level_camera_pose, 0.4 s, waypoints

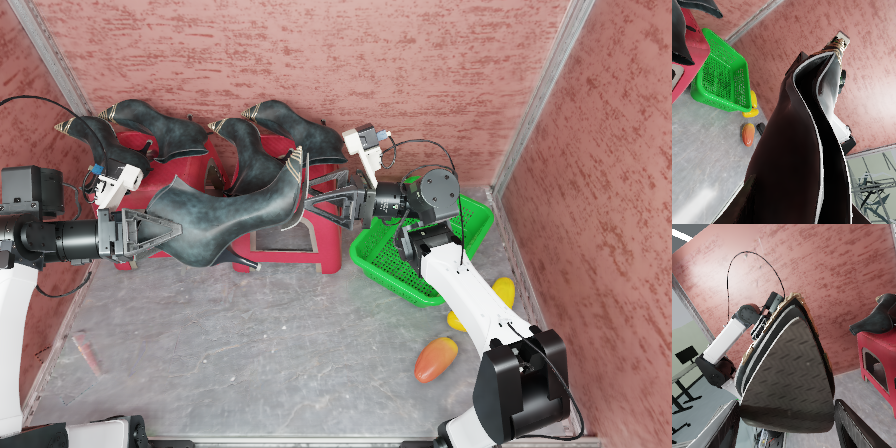R -34 445 419, -99 -14 -6, -11 42 90, 65. L -238 467 359, 95 18 25, 28 -85 -44, 46. Camera 891, 1 78 63, 100 -1 0
R491611355401486494489542590065 L441617340595518525528415456046

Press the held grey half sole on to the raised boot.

R491611355401488495490543590060 L440617340595518524528414456001
